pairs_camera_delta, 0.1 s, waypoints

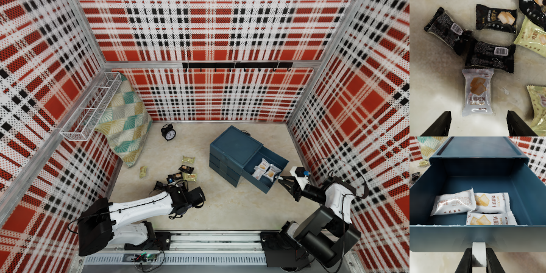R 350 197 756, -69 -24 68, 67 -57 48, 13. L -130 303 809, -21 21 96, 91 -33 27, 61. Camera 895, 0 -64 -77

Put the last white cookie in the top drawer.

R: rotation rx=+0.3 ry=+0.2 rz=-0.1 grip=-13 | L: position x=-8 y=+16 z=+40 rotation rx=+0.2 ry=+0.3 rz=+1.1 grip=+1
